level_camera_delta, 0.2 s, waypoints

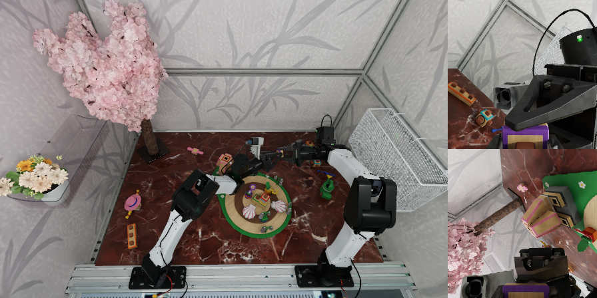R 245 689 558, -86 40 33, 13 78 -61, 30. L 233 688 552, 90 -19 40, 21 -62 -75, 31. Camera 882, 0 77 64, 100 0 0

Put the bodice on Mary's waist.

R504502504501502498470 L500500500500500500525
